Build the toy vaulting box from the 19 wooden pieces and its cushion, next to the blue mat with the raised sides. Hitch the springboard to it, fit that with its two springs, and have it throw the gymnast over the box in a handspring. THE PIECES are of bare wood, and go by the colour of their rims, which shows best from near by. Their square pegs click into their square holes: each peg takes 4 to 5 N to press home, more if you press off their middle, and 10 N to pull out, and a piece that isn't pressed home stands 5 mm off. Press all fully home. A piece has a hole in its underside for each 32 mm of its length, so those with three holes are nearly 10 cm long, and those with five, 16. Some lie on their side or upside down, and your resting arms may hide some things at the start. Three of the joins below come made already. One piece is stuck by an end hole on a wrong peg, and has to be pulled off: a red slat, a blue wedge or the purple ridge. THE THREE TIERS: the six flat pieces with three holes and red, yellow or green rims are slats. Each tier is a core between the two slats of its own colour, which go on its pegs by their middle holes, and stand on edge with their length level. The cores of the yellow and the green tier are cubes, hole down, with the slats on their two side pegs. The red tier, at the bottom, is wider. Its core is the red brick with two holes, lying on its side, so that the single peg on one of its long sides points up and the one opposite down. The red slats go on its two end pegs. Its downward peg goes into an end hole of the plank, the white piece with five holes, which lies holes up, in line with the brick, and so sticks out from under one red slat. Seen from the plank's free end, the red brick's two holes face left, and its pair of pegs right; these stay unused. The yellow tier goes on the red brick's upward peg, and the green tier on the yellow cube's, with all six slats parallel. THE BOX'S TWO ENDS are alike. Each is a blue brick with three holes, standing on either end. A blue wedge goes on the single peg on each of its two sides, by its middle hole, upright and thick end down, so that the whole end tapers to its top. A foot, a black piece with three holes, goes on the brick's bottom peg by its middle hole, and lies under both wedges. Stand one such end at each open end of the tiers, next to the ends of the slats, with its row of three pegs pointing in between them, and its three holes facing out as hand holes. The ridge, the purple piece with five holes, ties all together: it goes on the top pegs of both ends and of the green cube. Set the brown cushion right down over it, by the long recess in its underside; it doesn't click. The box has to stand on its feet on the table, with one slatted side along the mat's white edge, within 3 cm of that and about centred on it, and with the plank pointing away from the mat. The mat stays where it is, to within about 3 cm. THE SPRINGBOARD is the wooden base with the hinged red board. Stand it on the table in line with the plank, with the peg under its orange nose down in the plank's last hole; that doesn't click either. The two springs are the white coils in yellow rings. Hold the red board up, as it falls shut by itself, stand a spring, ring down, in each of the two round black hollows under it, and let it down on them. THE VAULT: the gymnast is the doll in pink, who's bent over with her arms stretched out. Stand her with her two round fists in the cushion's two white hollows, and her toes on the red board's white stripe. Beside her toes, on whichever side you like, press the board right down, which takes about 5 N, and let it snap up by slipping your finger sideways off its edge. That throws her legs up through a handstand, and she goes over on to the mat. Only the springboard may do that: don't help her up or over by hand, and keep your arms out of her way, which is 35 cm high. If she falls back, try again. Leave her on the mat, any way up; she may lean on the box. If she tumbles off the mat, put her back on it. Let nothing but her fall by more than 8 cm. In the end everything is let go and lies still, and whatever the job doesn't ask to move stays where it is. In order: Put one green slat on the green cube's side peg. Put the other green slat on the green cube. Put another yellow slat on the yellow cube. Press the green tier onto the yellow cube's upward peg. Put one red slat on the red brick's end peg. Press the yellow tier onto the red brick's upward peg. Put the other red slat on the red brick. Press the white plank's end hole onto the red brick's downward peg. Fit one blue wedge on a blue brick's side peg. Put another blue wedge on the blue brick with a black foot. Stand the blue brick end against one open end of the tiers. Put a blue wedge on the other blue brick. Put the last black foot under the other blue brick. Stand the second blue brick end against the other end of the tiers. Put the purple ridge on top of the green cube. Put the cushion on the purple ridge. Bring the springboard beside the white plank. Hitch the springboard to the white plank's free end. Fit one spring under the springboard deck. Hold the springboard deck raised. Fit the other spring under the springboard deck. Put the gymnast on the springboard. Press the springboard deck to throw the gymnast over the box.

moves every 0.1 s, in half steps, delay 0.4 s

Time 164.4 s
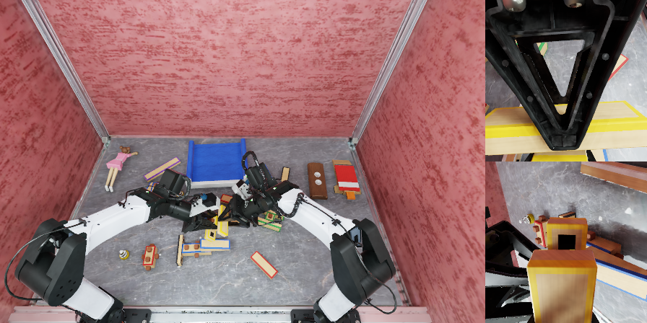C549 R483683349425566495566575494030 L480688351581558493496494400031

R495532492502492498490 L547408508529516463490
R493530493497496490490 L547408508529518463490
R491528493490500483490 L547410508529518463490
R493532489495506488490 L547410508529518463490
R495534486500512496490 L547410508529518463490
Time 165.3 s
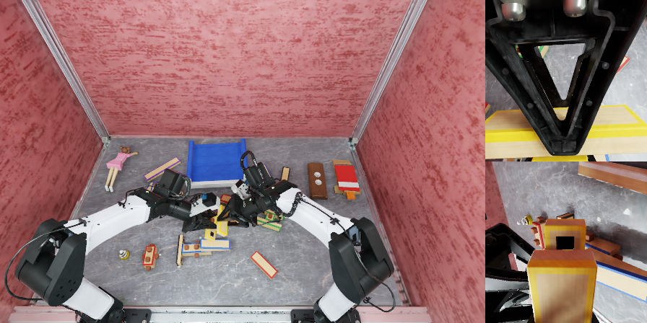C549 R483684349425566496566575492030 L480689351581558493496494400031

R497526492496494494490 L545408510529516463490
R495526492496494494490 L545408510529516463490
R495526492497494492490 L545408510529516463490
R497526492497494492490 L545408510529516463490
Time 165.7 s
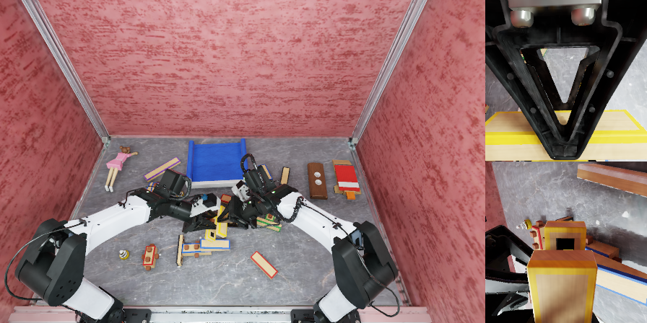C549 R483684349426567499567574493030 L480689351581558493496494400031

R497526492497496492490 L545408510529516463490
R497526492497496492490 L545408510529516463490
R497526492497496492490 L545408510529516463490
R497526492497496492490 L545408510529516463490
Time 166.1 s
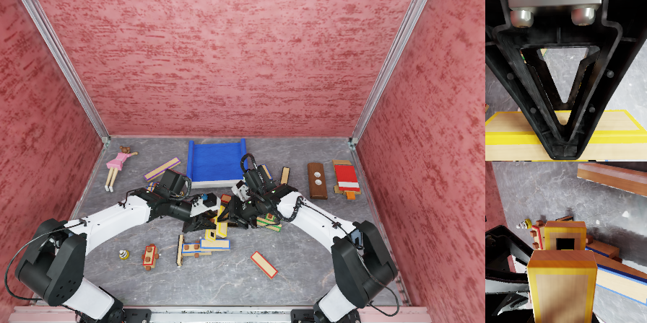C549 R483684349426567498567574493030 L480689351581558493496494400031

R497522494497496494490 L539422511525514468490
R498518498499496494490 L533436513522510474490
R500514500502498496490 L529446512518508478490
R500510502 L523458512516506481490
R500506504502498496527 L517468513513504485490
R501502506504500498527 L513478513511502489490
R503500508504500498524 L507488511507500493490
R503490512506502499500 L497504508502496502490
R503490510506502499500 L497506506
R503490510506502499500 L497506506
R509484511506502499500 L496506504
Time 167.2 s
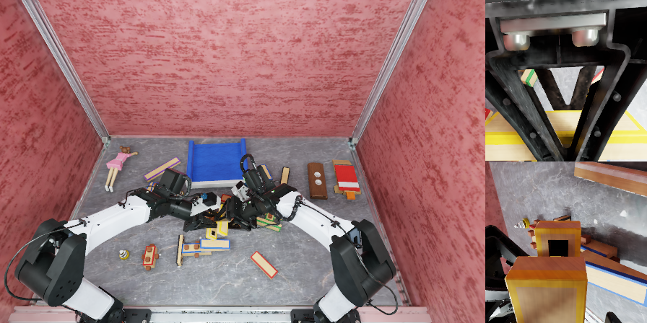C549 R483685349426567497567574493056 L481687352583556494495497400031

R517478511506502499500 L497506506
R527468510506500499500 L496506504
R535454511508500501500 L496506504
R549436512510500501500 L498506504
R559424509514500501500 L498506504
R568420500528494500500 L496506504
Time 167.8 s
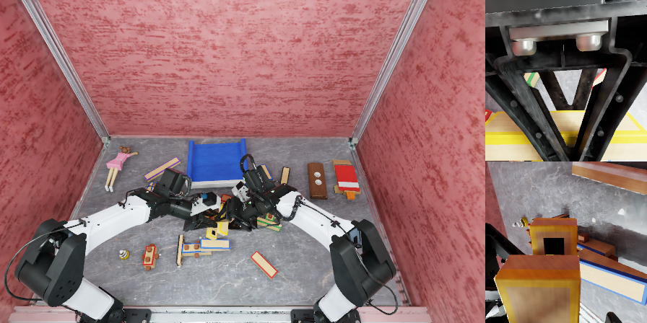C549 R484685348427568496568573492056 L481687351583556494495497400031

R573424490540488499500 L497506506
R563440483550482498500 L499506506496494504490
R553456483556482495500 L503504508490494505490
R543478484555482491500 L507504509482490506490
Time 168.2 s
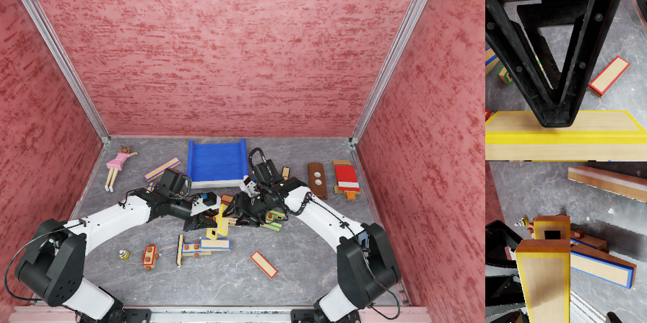C549 R492678350427568499568573494056 L481687351583556494495497400031

R541494488555484487500 L511502513475486508490
R540496499559486487533 L517510513461482511490
R541494507563488487533 L523518510451480514490
R539490511567488486517 L523522510443476517490
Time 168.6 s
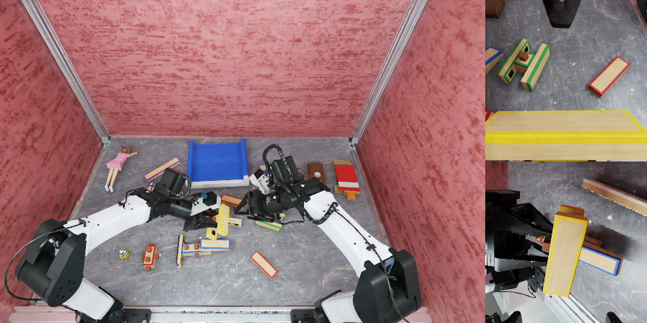C549 R499670346425566508566573518056 L482686352583555494496496400031

R537488513569490484500 L523522508441474519490
R537488513569490484500 L523520508442474521490
R537488515569492484500 L523520508442474521490
R538488517567494482500 L521524508440472523490
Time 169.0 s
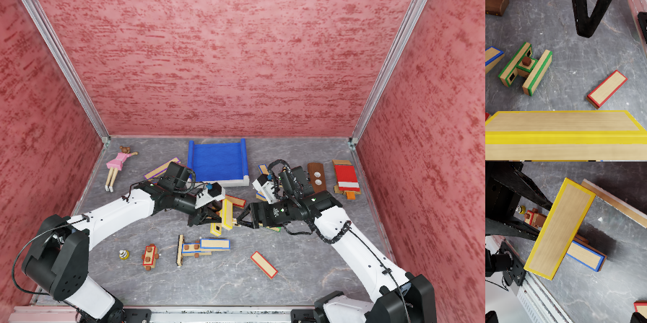C549 R504671342427566516566563540088 L485684354582556490503480402031

R536488519567494482500 L519528506440472525490
R532490521567496480500 L518528504440472527490
R530494526569496480500 L518528502442472527490
R519498533561498481500 L518528502442472529490
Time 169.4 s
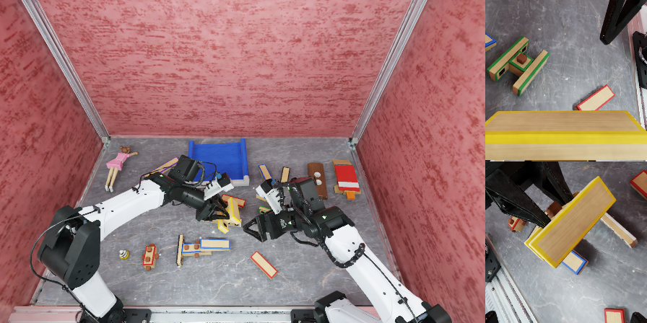C549 R508672339429564528565546561088 L490682356580558485514457411031

R509500539553502483500 L516530503444472529490
R501494540541504488500 L510532503456476524490
R499490538532506493500 L506534499460478524490
R499484538526508498500 L504534500462480523490
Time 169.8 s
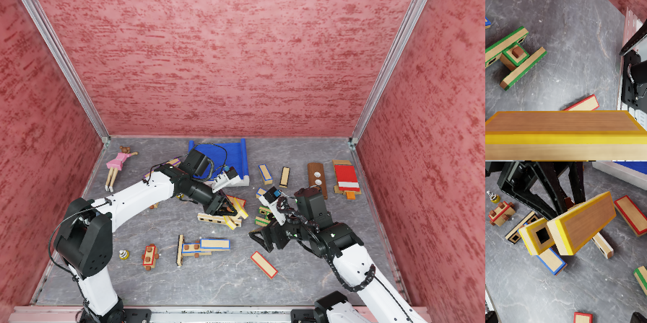C549 R512674338431561540563523574088 L494682356577560478527439426031

R497488536522508498500 L510532503462480525490
R499492530518508498500 L506532503470484521490
R502490526514510499500 L504534502472484520490
R506486524514510499500 L502536500470484523490
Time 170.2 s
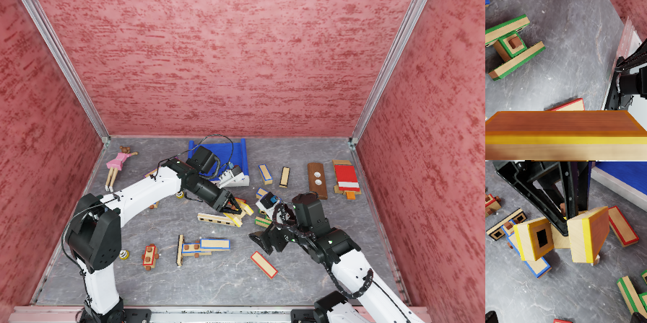C549 R511676340433559545562512577088 L497682356575561474537429441031

R506484524512510501500 L504534502474486520490
R506486522512510501500 L502534502478488520490
R506486522512508501500 L498536500481492518490
R506486522512508499500 L496534500487492515490
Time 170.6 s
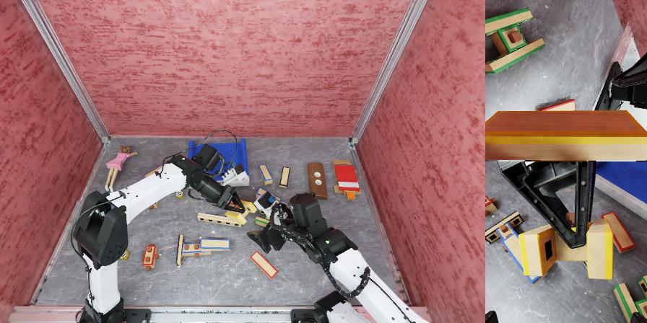C549 R510677341433558546562510578088 L499681357573562471544425451031

R506486520510508499500 L494534503489494513490
R506488520510508499500 L494536501491496513490
R506486520512510499500 L494536501493496513490
R506486520512510501500 L494534503493496513490
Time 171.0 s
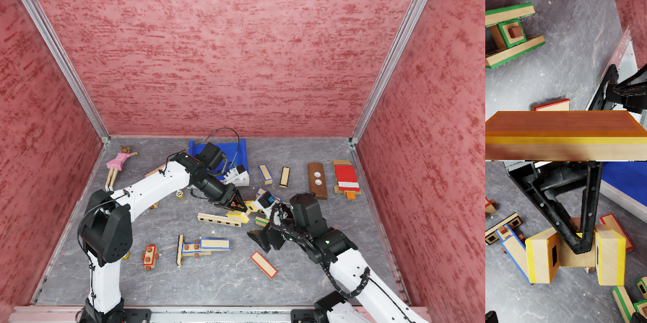C549 R510676342433558547562510578088 L500681357572562470548423457031

R508486519512508501500 L494534503493496513490
R508484519510510501500 L496534502493496513490
R508484519510510501500 L496534502493496511490
R506484520510508501500 L496534502493496511490
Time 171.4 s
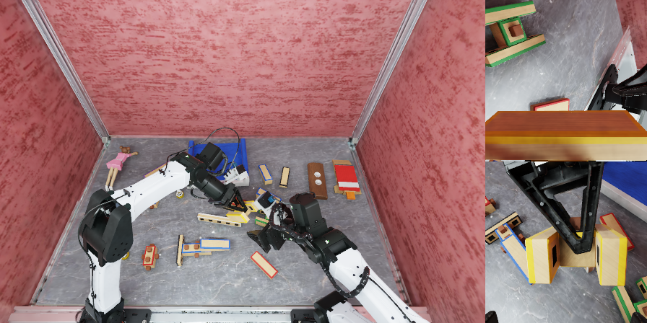C549 R510677342433558546562509578088 L500681357572562469548423458031

R508484519510510501500 L496534502495496510490
R508484519510510501500 L496534502495496510490
R508484519510508501500 L496534502495496510490
R508484519510510501500 L496534502495496510490
R508484519510508501500 L496534502495496510490
R506484518510508501500 L496534502495496510490
R508484519510508501500 L496530502495498508490
R506484518510508501500 L496522502497498506490
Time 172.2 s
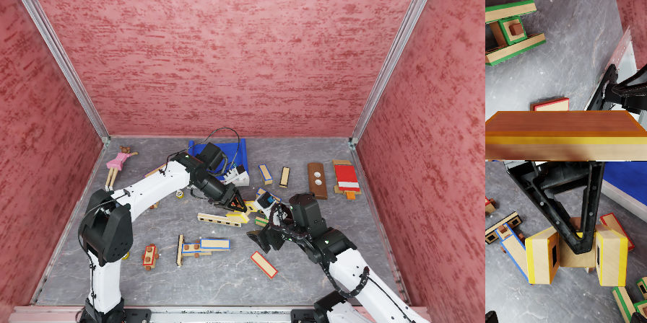C549 R510677342433558547562509578088 L500682356572562469549423459031

R506484520510508501500 L496512500
R506484518510508501500 L496508500
R508484519510508501500 L496508500
R508484519510508501500 L496508500
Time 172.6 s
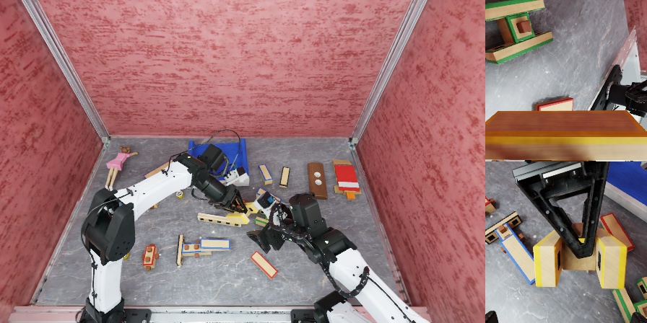C549 R510677342433558547562509578088 L500685357570564469552424461031

R506484518510508501500 L496508500
R506484518510508501500 L496508500
R506484518510508501500 L496506498
R508484519510508501500 L496506498
R508484519510508501500 L498506498
R506484520510508501500 L498504498
R506484518510508501500 L498504498
R506484518510508501500
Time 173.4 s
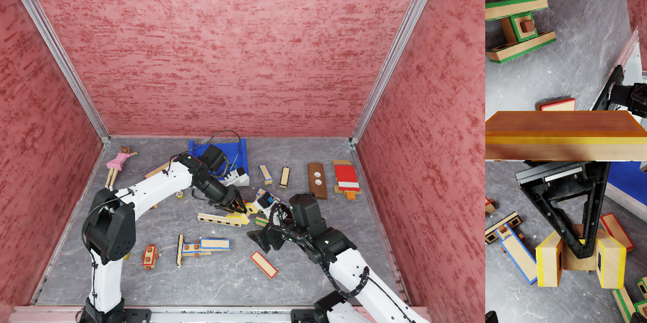C549 R510677342433558547562509578088 L499685357570564469552424461031

R506484518510508501500
R508484519510508501500
R508484519510508501500
R506484520510508501500
R506484518510508501500
R506484518510508501500
R506484520510508501500
R508484519510508501500
R508484519510508501500
R506484518510508501500
R506484518510508501500
R506484518510508501500
R508484519510508501500
R508484519510508501500
R506484518510508501500
R505486516510508501500
R505486516510508501500
R507486515508508501500
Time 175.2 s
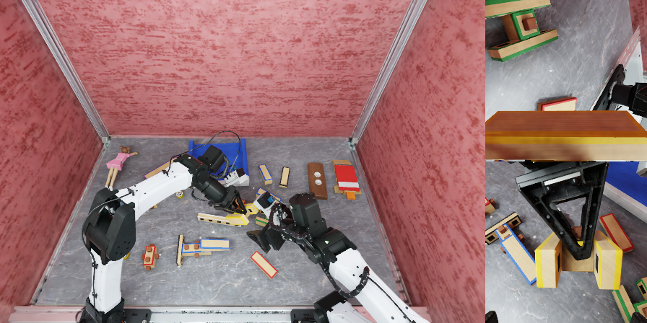C549 R510677342433558547562509578088 L499686357570565469553424461031

R507488515508508499500
R507488513508508499500
R505488514508506501500
R507488513508508501500
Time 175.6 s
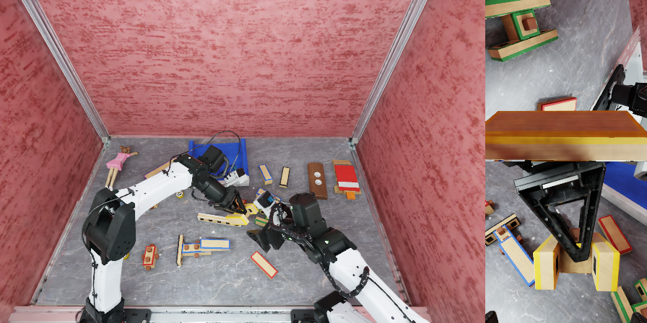C549 R510676342433557548563508578088 L499686357570565469553424461031

R507488513508506501500
R505488512508506501500
R505488512508506501500
R505488512508506501500
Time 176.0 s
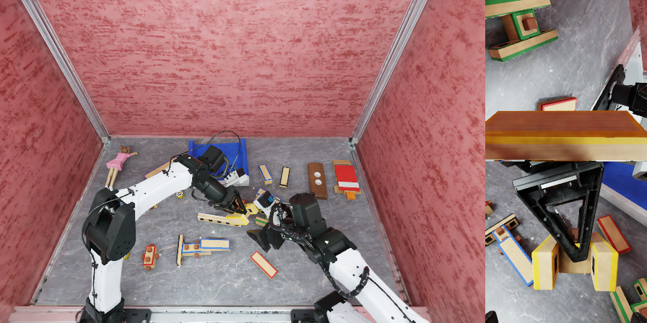C549 R510676342434557548563508577088 L499686357570565469553424461031

R505488514508506501500
R505488514508506501500
R505488512508506501500
R505488512508506501500
R505488512508506501500
R505488512508506501500
R505488512508506501500
R505490512506506501500
R505492508504504500500
R503496506
R502498504
R502496504
R499500506
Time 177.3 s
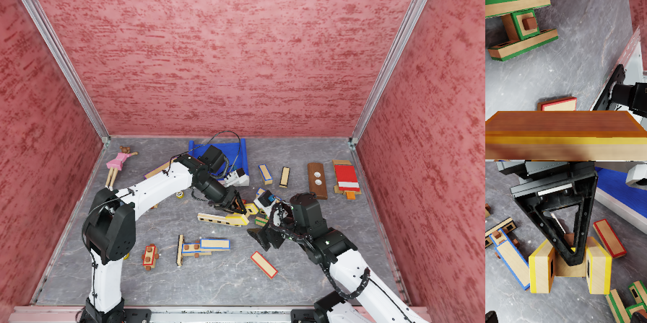C549 R510675343434556550564506577088 L499686357570565469553424461031

R495502510
R476518524502502498500
R463530537
R465528533
R476518528504506500500
R484504523506506501500
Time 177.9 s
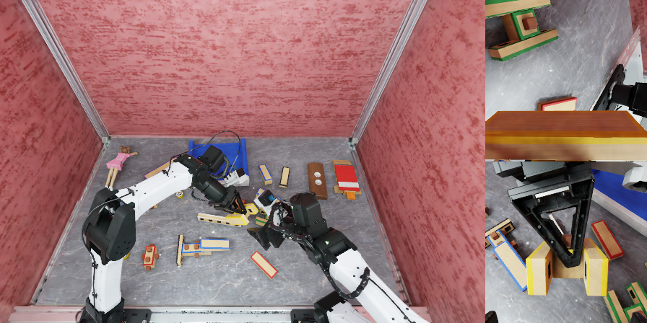C549 R510676345435556551564505576088 L499686357570565469553424461031

R485500517504504504500
R489506515
R489510513
R485512513
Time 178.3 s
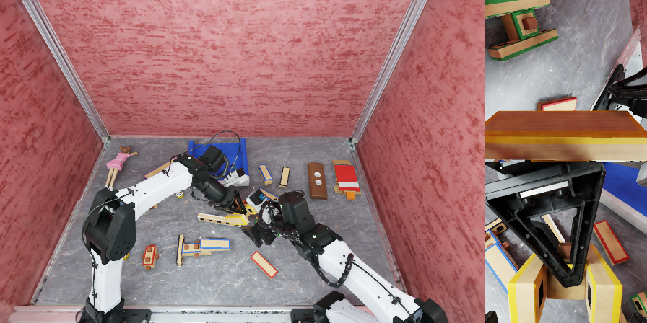C549 R505680348436557551564503577088 L499686357570565469553424461031

R481518516
R479518518
R483514513
R485510513
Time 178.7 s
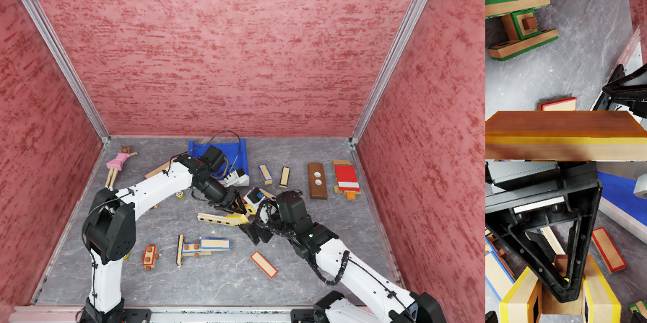C549 R504681350435556552564503576088 L499686357570565469553424461031

R487508513
R485512513
R489510511
R487508509
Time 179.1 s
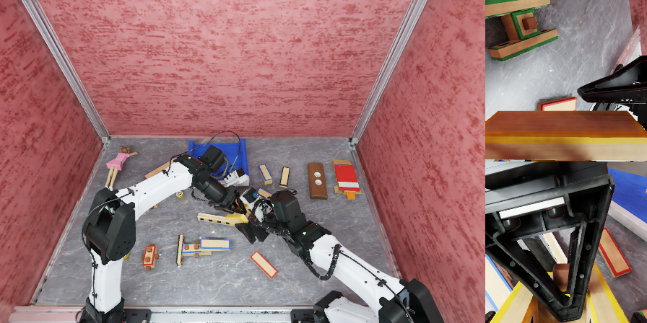C549 R501683352435556552564503577089 L499686357570565469553424461031

R487508511
R487508511
R491508509
R493502507
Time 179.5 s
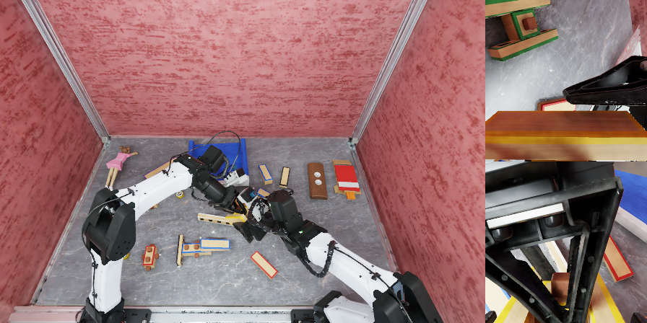C549 R500685353435556552564503576089 L499686357570565469553424461031

R495500506
R494502504
R496502504
R496502504
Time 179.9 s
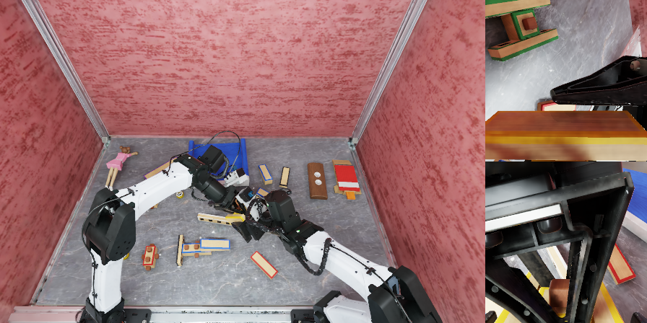C549 R499686354436556552565503576088 L499686357570565469553424461031

R496502502
R496502502
R496502502
R496502502
R496502502
R496502504
R498500504
R498498504
R498494502
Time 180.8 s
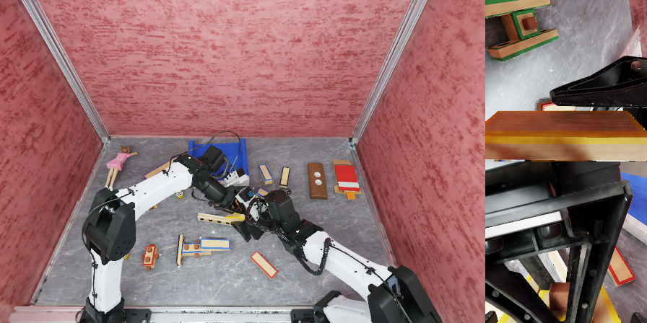C549 R498686354436556552565503576089 L499686357570565469553424461031

R498494502
R498496502
R498494502
R498494502
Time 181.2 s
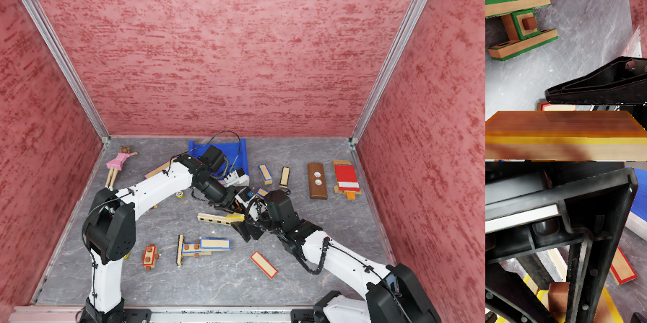C549 R498687354436556552565504576089 L499686357570565469553424461031

R498496502
R498496502
R498496502
R498496502
R498496502
R498496502
R498496502
R498496502500500500460
R498496502502500500460
R498496502502500500460
R500496502502502500460
R500496504502502500460
R500496502502502500460
R500494502
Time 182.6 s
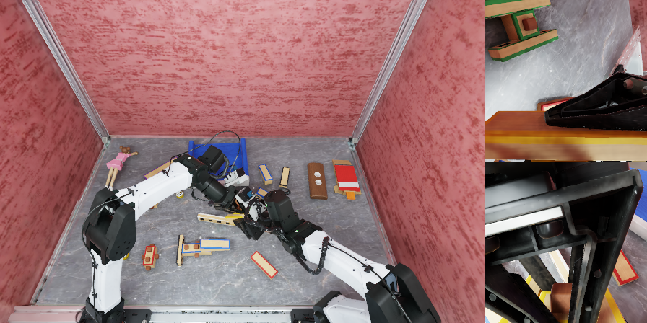C549 R498687354435556552565504576063 L499686357570565469553424461031

R500494502
R500496502
R500494502
R500494502
R500496502
R500496502
R500494502
R500496502
R500496502
R500494502
R500496502
R500494502
R500494502
R500494502
R500496502
R500496502
R500494502
R500494502
R500494502
R500496502
R500494502
R500496502
R500494502
R500494502
R500496502 L500500500500500500527
R500494502 L500500502500500500527
R500494502 L500500502500500500524
R500494502
R500494502
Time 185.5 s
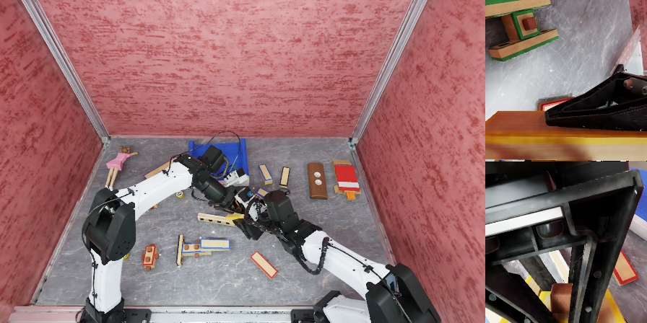C549 R498687354436556552565504576063 L499686357570565469553424461033

R500494502
R500494502 L494494503
R500494502 L489488507
R500494502 L479478510
R500494504 L469468515
R510490495498502500490 L458458522504504498500
R519486484496506498490 L452450524506506497500
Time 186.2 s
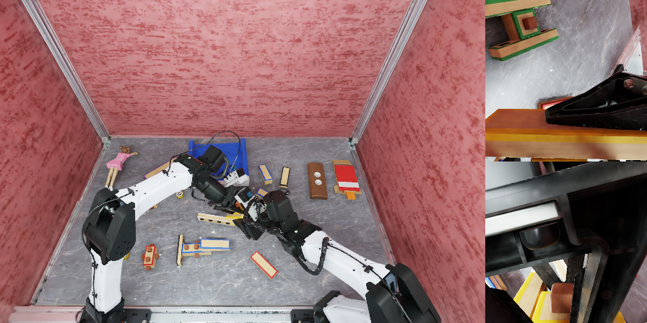C549 R498687354436557552565504576063 L499686357569565469553424462056

R537478465490510495490 L462460525517516492500
R552472449487516493490 L474478524525528490500
R565476436483518489490 L491504515529532489500
R570486430479520486490 L505516512529534489500
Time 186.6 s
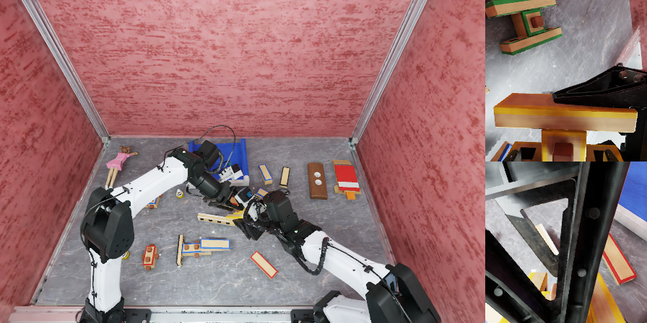C549 R498687354437557553566504575063 L493680360569566470554425462056

R572496430475522484490 L511520507529530489500
R570500432477520484490 L521522512535534487500
R569502434479520484490 L529526516541536484500
R558506447481516486490 L536532521545540482533
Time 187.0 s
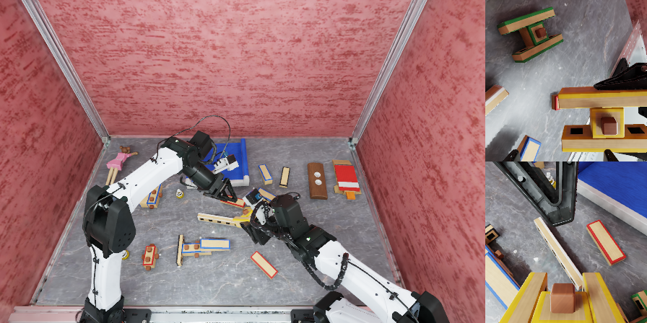C549 R506681346442560556572505569063 L491679364568567470547429448056

R545506458483512487490 L540534523549540482533
R530508473487508491490 L540534525551540482517
R519506482491504493490 L538532527553540483500
R511500489496502496490 L541532529553540483500
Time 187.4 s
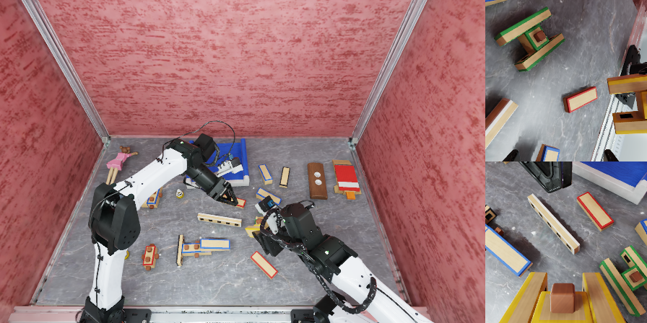C549 R515679337451566556578506562062 L493684365567567468534434433072

R505496492 L541534531553540483500
R503494494 L539536529553540483500
R503494494 L538536527553540483500
R504494496 L538536527553540481500
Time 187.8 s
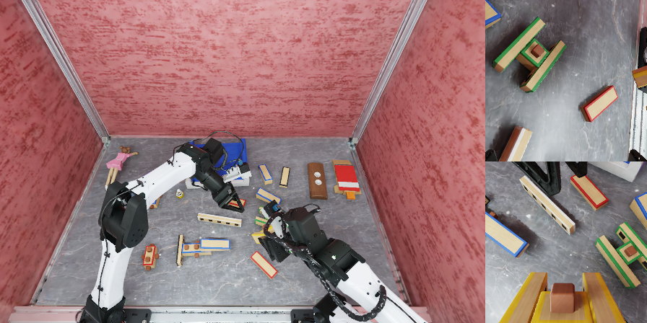C549 R518680335455571554580506559062 L499690367566568468515446417088

R503494494 L541534529551540482500
R503494494 L530522526541530486500
R503494494 L528518524537528487500
R503494494 L524514520535524489500
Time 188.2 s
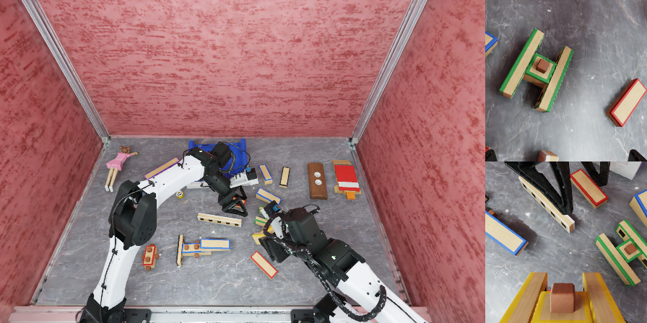C549 R518680335455571554581506559062 L504696369565570469496463407088

R503494494 L526514520533524489500
R504492496 L524516518529520489500
R502494498 L521514516527518492500
L519514516525516492500
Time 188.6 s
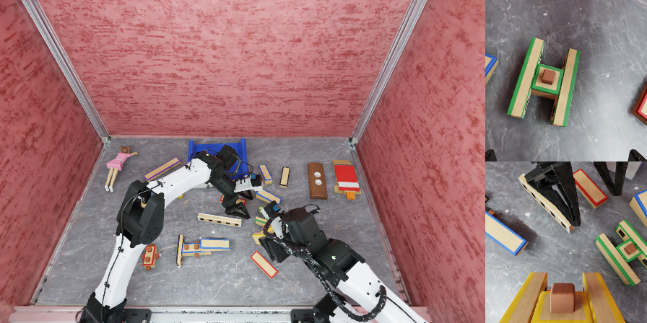C549 R518681335455571554581506559062 L508700371565570471481478404088

L519512516523516492500
L517510515519514492500
L515508515518512494500
L513506513518510494500
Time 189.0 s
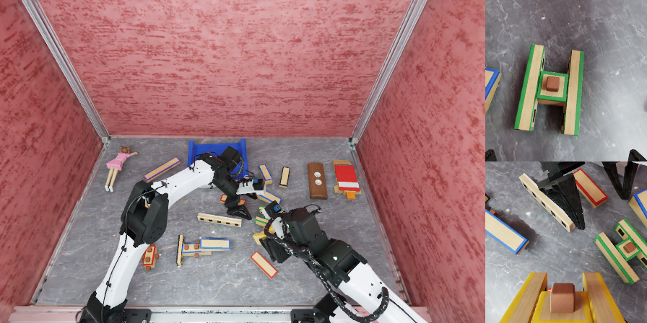C549 R518680334455571554581506559062 L510703371565571472473487405088

L513502511516508495500
L511502511514506495500
L509502509510504497500
L507502509508504497500
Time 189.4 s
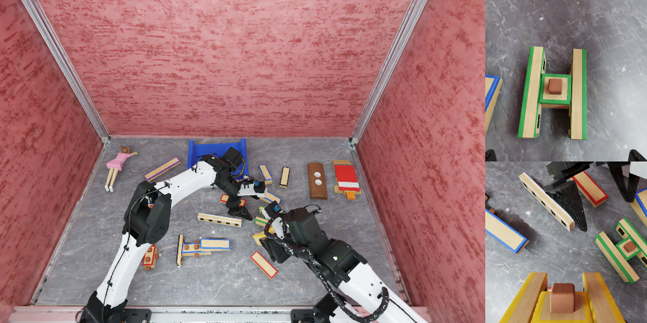C549 R518680334455571554581506559062 L511704372565571472467493406088

L507502507508502499500
L507502507508502499500
L505502508508502499500
L505502508508502497500
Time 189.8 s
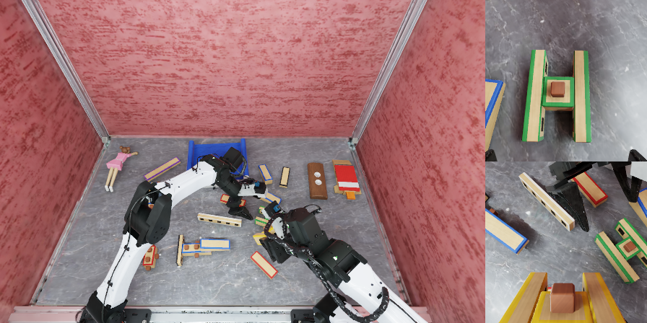C549 R518680334455571554581506559062 L512704372565571473466495406088

L505500508508502497500
L505502508506502497500
L504502506506502497500
L504502506506502497500
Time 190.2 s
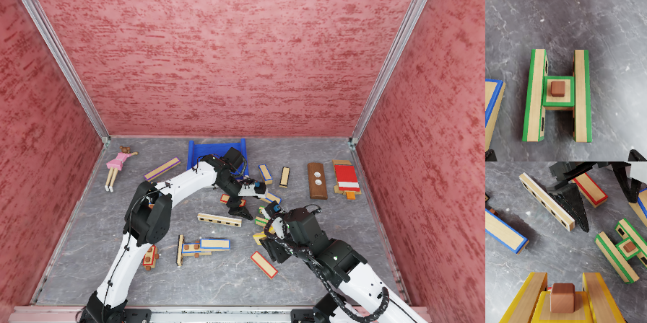C549 R518680334455571554581506559062 L512705373565571473466495406089

L504502506506502499500
L504502506506502499500
L504502506506502499500
L504502506506502499500
L504502506506502497500
L504502506
L504500506
L502502504
L502502504
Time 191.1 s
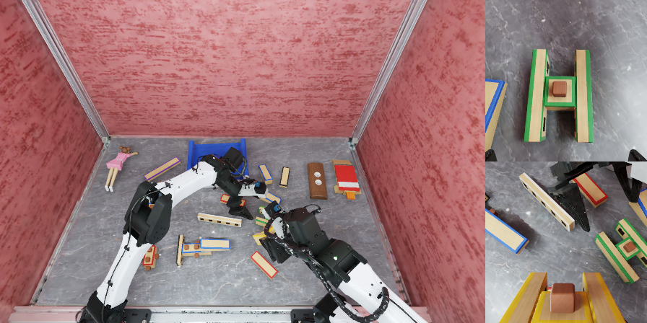C549 R518680334455571554581506559062 L512705373565571474466496406089

L502502504
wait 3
L506508501
L512514499
L516520497
L516524495
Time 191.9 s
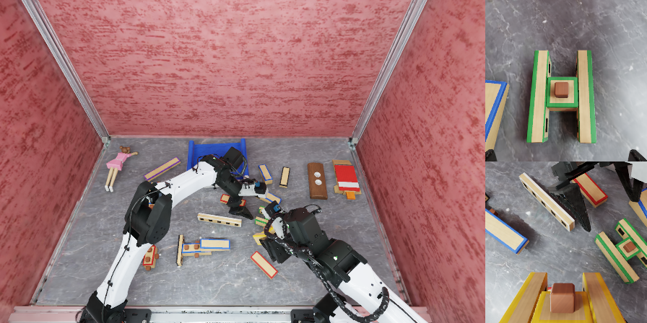C549 R518680334455571554581506559062 L512704373565571474465498406089

L517528492
L518528494
L517532492
L515534493
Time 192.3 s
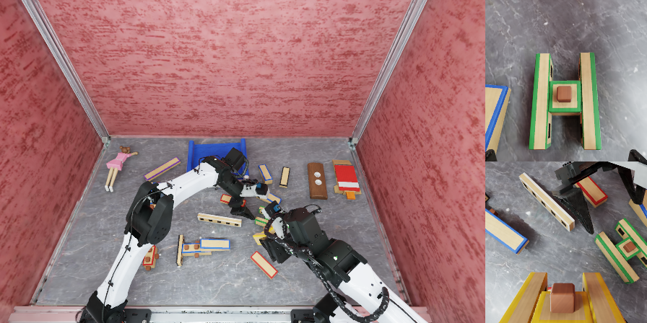C549 R518680334455571554581506559062 L514706373566571474464500407089

L511532493496496504500
L508524495496496504500
L506520497
L506520497
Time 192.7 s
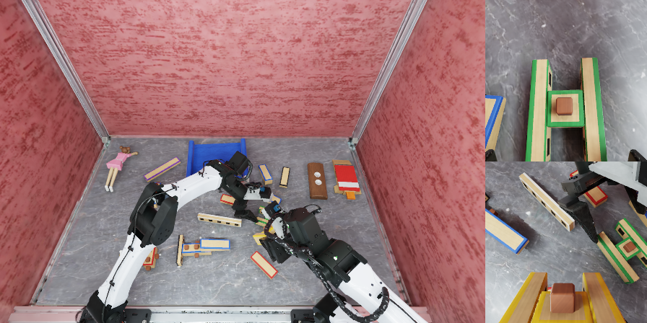C549 R518680334455571554581506559062 L518710372566571475463501407089

L508520497
L508518495
L506516496
L504512498
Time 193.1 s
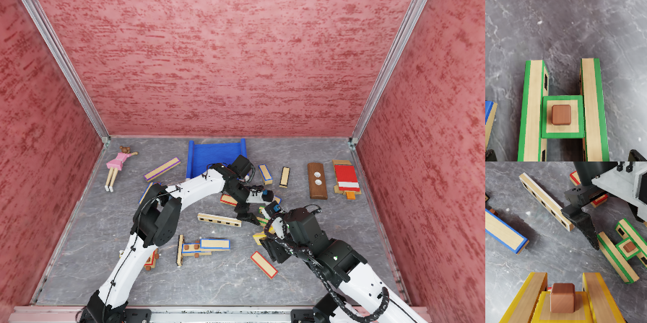C549 R518680334455571554581506559062 L519712371565571475463500407089

L500510498
L498510498
L498510498
L498510498
